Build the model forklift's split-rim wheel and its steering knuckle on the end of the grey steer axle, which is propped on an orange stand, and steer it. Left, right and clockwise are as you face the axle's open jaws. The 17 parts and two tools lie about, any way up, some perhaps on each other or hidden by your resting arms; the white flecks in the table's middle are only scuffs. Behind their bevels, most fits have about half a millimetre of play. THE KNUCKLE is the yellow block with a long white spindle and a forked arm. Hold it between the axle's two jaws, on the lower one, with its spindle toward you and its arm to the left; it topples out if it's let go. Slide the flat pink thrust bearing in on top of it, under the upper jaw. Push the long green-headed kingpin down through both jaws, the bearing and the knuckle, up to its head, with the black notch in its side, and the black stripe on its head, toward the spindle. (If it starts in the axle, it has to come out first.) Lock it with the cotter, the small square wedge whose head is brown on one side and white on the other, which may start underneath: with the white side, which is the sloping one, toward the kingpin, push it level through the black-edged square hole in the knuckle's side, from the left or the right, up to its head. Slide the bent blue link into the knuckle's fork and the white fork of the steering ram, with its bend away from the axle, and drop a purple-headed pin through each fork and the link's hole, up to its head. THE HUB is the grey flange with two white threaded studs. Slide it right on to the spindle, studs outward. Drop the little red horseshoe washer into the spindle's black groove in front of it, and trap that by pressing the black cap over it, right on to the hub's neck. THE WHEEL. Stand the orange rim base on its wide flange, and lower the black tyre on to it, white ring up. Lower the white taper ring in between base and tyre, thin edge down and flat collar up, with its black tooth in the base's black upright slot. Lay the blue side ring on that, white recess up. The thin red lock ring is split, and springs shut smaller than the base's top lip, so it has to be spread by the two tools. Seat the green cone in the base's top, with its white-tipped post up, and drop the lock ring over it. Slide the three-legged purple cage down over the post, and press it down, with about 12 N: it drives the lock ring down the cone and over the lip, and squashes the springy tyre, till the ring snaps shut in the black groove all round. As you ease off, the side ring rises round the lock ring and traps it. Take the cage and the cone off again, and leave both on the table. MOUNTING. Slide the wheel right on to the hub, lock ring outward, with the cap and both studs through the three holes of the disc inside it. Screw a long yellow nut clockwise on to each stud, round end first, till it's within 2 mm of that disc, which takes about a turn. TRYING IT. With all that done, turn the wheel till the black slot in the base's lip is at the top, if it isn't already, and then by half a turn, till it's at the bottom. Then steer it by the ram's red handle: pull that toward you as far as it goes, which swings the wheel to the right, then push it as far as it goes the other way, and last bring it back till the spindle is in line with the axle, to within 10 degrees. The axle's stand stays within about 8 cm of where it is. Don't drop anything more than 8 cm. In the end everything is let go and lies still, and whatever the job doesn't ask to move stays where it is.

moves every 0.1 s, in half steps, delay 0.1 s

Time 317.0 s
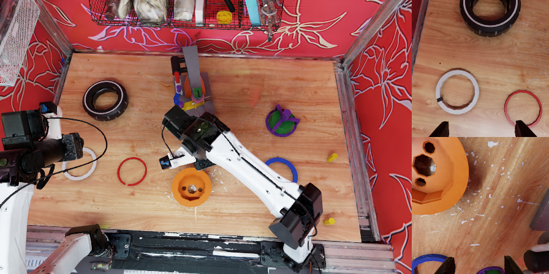C568 R497687309502598520461482590046 L408672313492585552599502513057

R462562473509456466500 L512500506495512496500
R462562473511456464500 L508500507496510498500
R461560472511456464500 L505500506497508500500
R461556472511456464500 L504500505
R461556472511456464500
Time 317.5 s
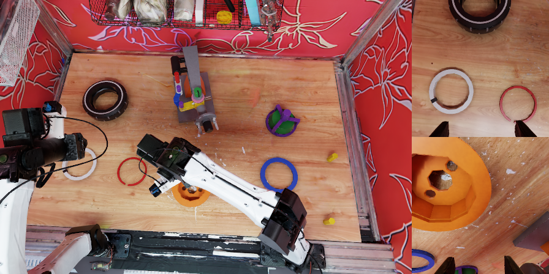C568 R488693301511595529434485574046 L409672313496586550600500507057

R462552476512458466500
R472540486511470474500
R476534491510474477500
R478528494510478480500
R478528494508478481500
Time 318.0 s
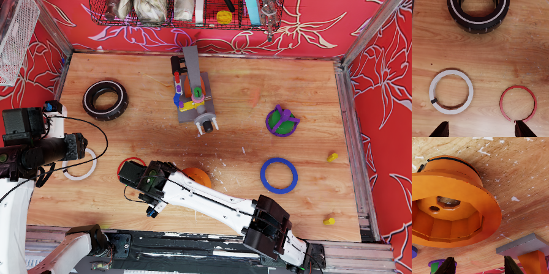C568 R481698295517591538418492557046 L410672314496586550600500506057

R481530495507480482500
R485530494505482484500
R485530496505484484500
R485530496505486484500
R485530494505486484500
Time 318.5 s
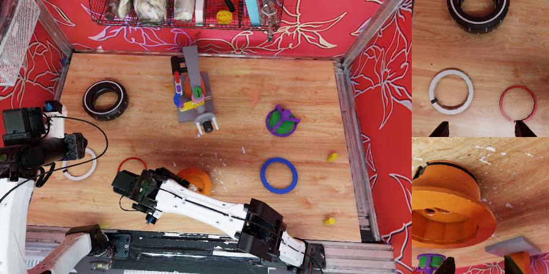C568 R478699293518589543412495547046 L410672314496586550600500506057

R488530494505486484500
R493526498504490485500
R496524501503492488500
R500524503502496489500
R502524503502496489500
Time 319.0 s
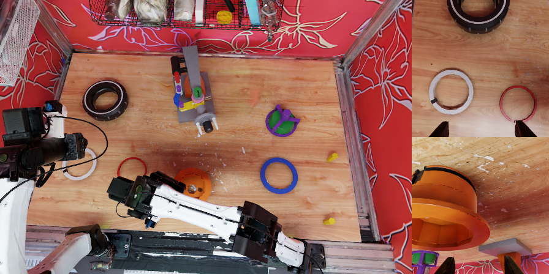C568 R476700291518587545409497542046 L410672314496586550600500506057

R501524502500496490500
R501524502500498490500
R501522502501498492500
R500514500501498494500
hold
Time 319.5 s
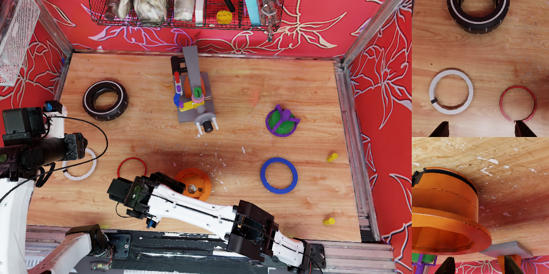C568 R476703292521587546409500541046 L410672314496586550600500506057

hold
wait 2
R520492510502516509500
R537486519501530517500
R554480524502542526500
R557462529504550535500
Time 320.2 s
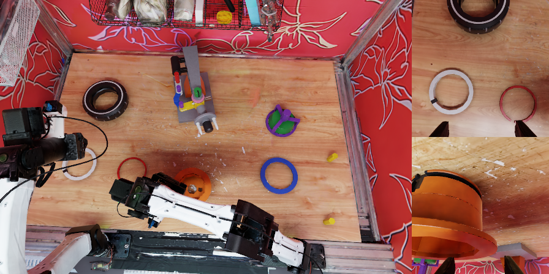C568 R479705293523586545411501545046 L410672314496586550600500506057

R553450527506552541500
R547450522507552542500
R547460519504552542500
R547466519503554540500
R549468521503554540500
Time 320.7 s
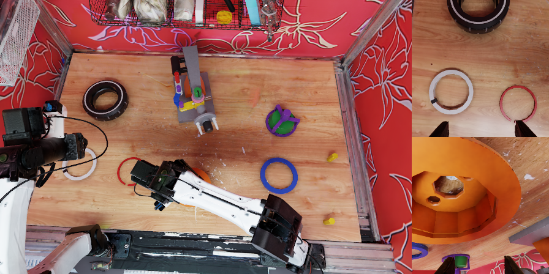C568 R491699299521588542429484569046 L410672314496586550600500506057

R549466521504554542500
R547466519504552542500
R546464521504552542500
R543464520506552541500
R546466521506552541500
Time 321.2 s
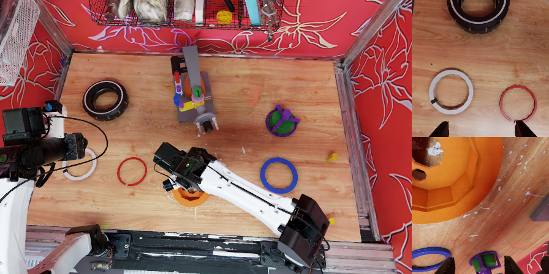C568 R502695304517591539457471586046 L410672314496586550600500506057

R539470515505548539500 L527508489502506499500
R534472515505542536500 L555516480502512499500
R525474513505538534500 L575526470502516499500
R516480508503528528500 L558526471500510500500
R516480508503528528500 L552528473500508500500
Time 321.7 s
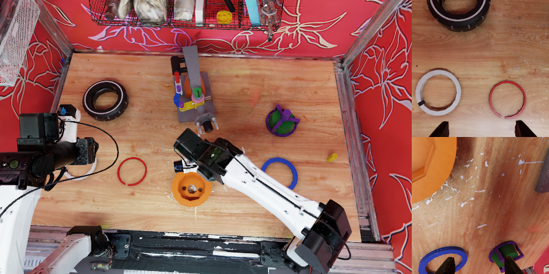C568 R511691308513592538485464592046 L419674311502586551600499497057

R520478510503530528500 L556530475500508500500
R527474512505534529500 L569534468500512500500
R520476510505526526500 L549526475500506500500
R519476508505526526500 L546524478503504500488
R520476510505528526500 L551528478503504500488
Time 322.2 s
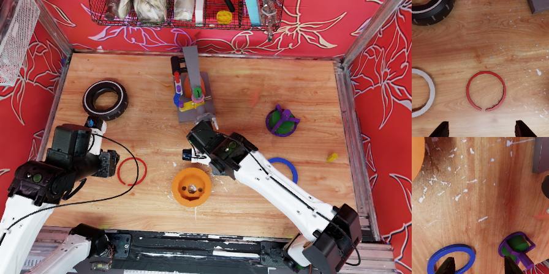C568 R516689310511592537503462593046 L432678306508586550599499486054

R525474513505532529500 L565534470503508500493
R518478511505526526500 L546526478
R517476509506526528500 L543526480503502500500
R517476509506528528500 L548526481503504500500
R522474513506532531500 L565534473503510500500
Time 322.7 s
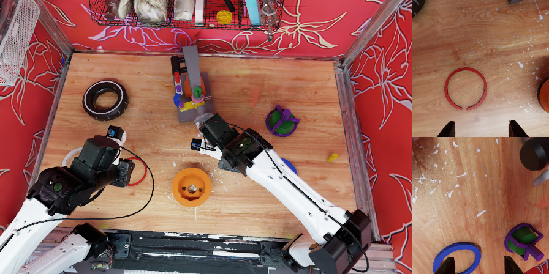C568 R521687312508593537520462590046 L445682300513586549597498478045

R518476511507526525500 L545530481
R517476509508526527500 L545532483502502503500
R518476511506528528500 L551532481502504503500
R524474515507532530500 L566536475502508503500
R518474514508526527500 L545532483
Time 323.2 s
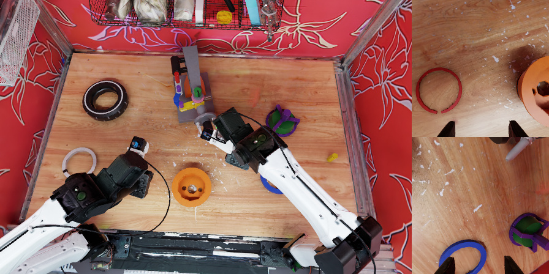C568 R527685315506593537537464585046 L459687295518586548595498467045

R514474512508526527500 L545530486504504502500
R514474512507528530500 L551530484504506502500
R522472516509532531500 L565536476504510502500
R515474514508526527500 L547532482502508503500
R515474514509526526500 L546530485504506502500
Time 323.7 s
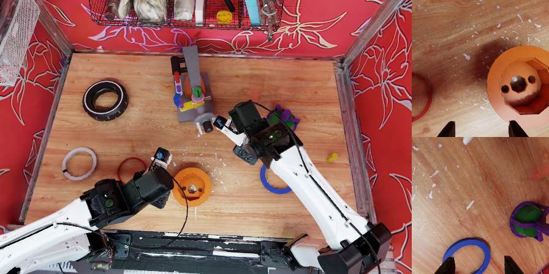C568 R533682317503593538554467577046 L472692289523586546591498459045

R515474514509526528500 L552530483506508501500
R523470517510532530500 L565536476504512502500
R516472515511526527500 L549526483504508502500
R502476509510516520500 L549522488504506499500
R491480504508508517500 L550514490506506498500
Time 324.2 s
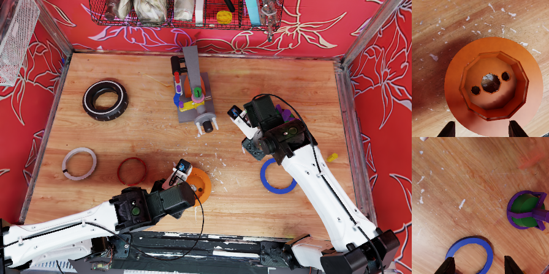C568 R538681320501592539567471568046 L482697284526586543587499451045

R491482504508506514500 L558512486506510498500
R492482503508504514500 L549510488506508498500
R492482503508504514500 L540508493506506498500
R492484503508502511500 L532506496506504498500
R495490504506502508500 L526506498507504500500
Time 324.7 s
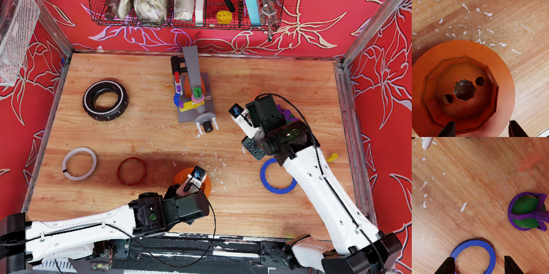C568 R538679320498591541570473565046 L492701280529586542584498445045

R498496504 L522504499506502501500
L517504499506502501500
L517504499
L514504499506502501500
L516506498
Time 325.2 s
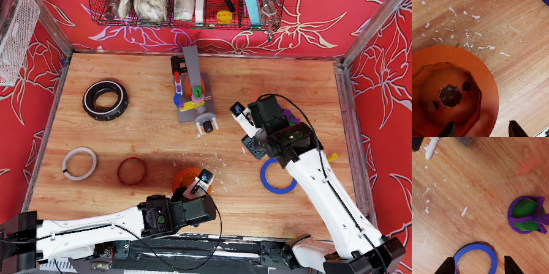C568 R537678320495590543572473564046 L497702279531585542582498443045

L510504500
L505502504
L501500504
L498500504
L498500504
L498502504
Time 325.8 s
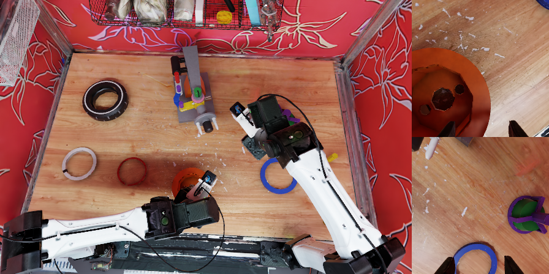C568 R537678320495590543572473564046 L499702278532585542582498443045

L498502504
hold
hold
hold
hold
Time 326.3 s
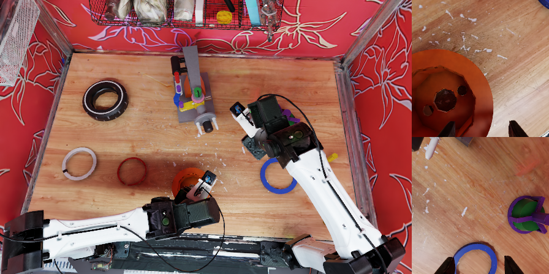C568 R537678320495590543572473564046 L499703279531584544582500443045

hold
L503514508
L506524515
L508530517
L505532516
L501532514
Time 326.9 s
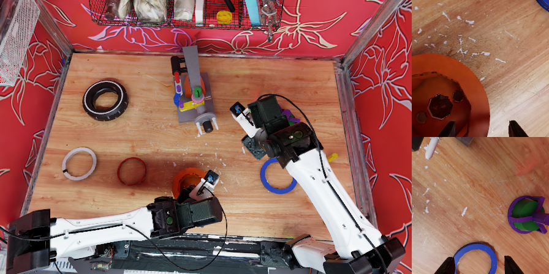C568 R537678320495590543572473564046 L501704280532584544582499443045

L497534512
L496532508496504505500
L496530508496504505500
L496530508496504505500
L496530508497504502500
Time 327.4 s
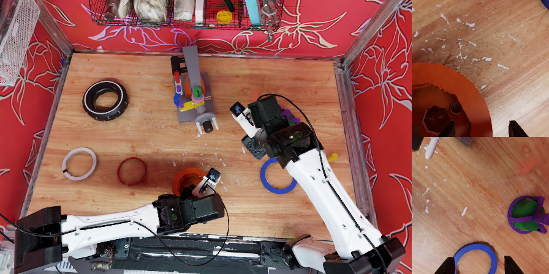C568 R537678320495590543572473564046 L502708283531584545583499444045

L495524504
L493520500495504504500
L490518497496504505500
L489518498496504505500
L489516498496502505500
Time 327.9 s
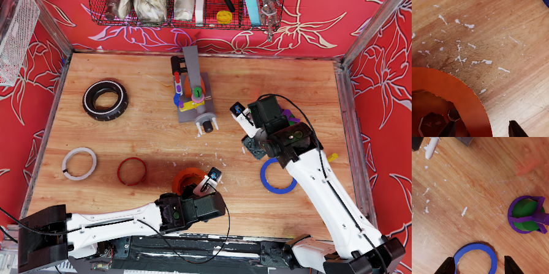C568 R537678320495590543572473564046 L503709283532583545583499444045

L489514498495504504500
L489514498495502504500
L490512497
L496506498
hold
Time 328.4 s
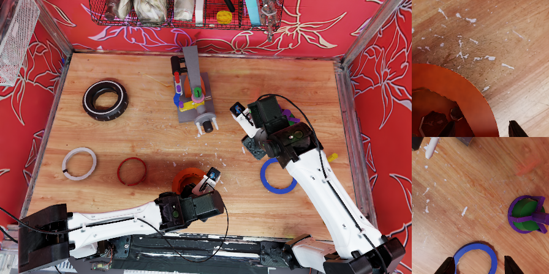C568 R537678320496590543572473564046 L502711283531585543582500443045

hold
L500500500500500500460
L500500500501500502460
L500500500501500502475
L500500500500498500478
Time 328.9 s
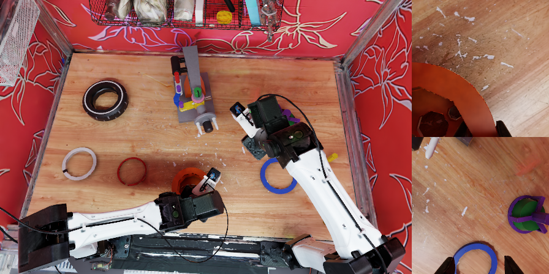C568 R537678320496590543572473564046 L502711283531585543582500442023

L500500500500498500478
L500500500500498500478
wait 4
L498472501500498497490
L498442504498498494490
L495414506494496485490
L497386512491492472490
L498378514487490460490
L495386514483490455490
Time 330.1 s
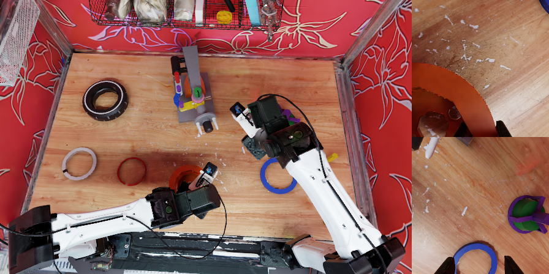C568 R537678320496590542572473564046 L500703285535585541583493444023

L496400511479490453490
L497408510477492450490
R490488490495500514483 L500410507477492447490
R480476480492500529483 L502414506477492447490
R471464472489500541491 L504414505479494446490
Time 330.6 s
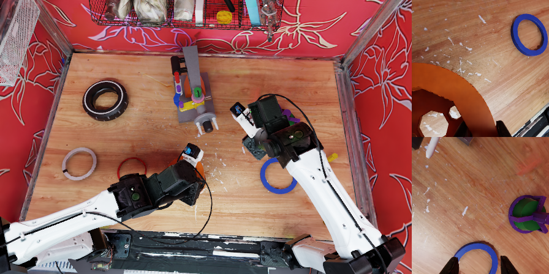C568 R537678320494591541572475565034 L497687290553577535581465454023

R460450467489502551500 L506412505478494444490
R455436464490502556500 L505408506479494443490
R451430459492500559500 L506406508480494440490
R450428457492500559500 L508404507481494439490
R452428456490500560500 L508402507481494439490
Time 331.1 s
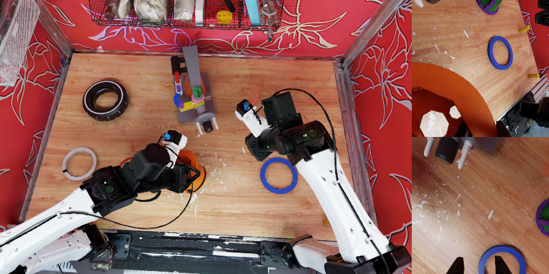C568 R533674315472590533577501564029 L494676294570565530571438467023

R452430456489500561500 L508398507481494439490
R452430456489500561500 L505394506483496438490
R451430455489498561500 L505392506484496439490
R449434453488498560500 L504390505484496439490
R451436455488498560500 L502388506486496438490
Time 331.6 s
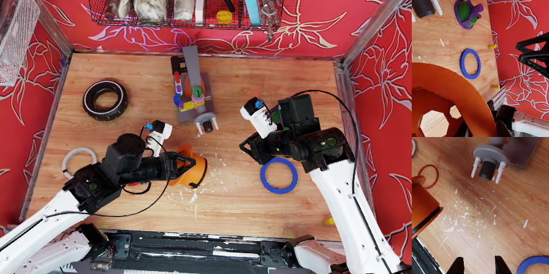C568 R526666309445579527573530561029 L492665298584546529552416484023

R451436459489498561500 L499388506486496438490
R453432461489498561500 L496386505486496438490
R454428462492498562500 L496382505487496437490
R453426461492498562500 L495382504488496438490
R454426459492496562500 L492382503490496440490
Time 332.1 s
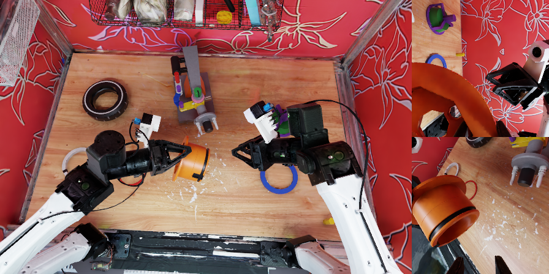C568 R519659302423561522561558554029 L491654302592524532526403500023

R455422461493496560500 L491386502493496445490
R457418463493496560500 L490390500493496448490
R462420466495496556500 L492408493500498460490
R463424468497496552500 L494426489504502472490
R469428473499496546500 L493440488507502480490
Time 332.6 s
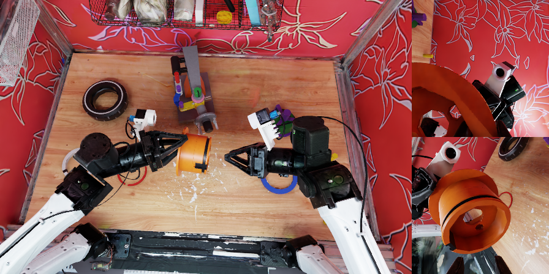C568 R513652296409536520541579546029 L490644304593506535503401510023

R477438480503496533500 L493448488508502484490
R482442483505496529500 L493452488509502486490
R484448482507496525500 L495454486510502487490
R485454476505494524500 L496460488512502489490
R486452475505494524500 L497472492507502492490
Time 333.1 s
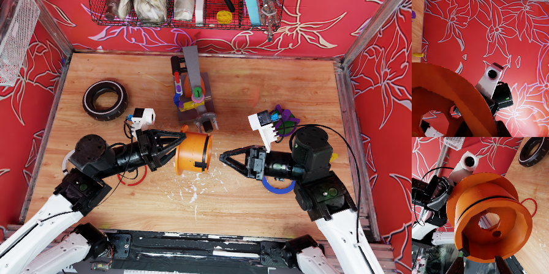C568 R510647294404521520528586542029 L489639304594501535497400509023

R487452477507496525500 L499486496
R489456478507496522500 L502496499
R491460482508496517500
R495462486510496513500
R498468487512498509500
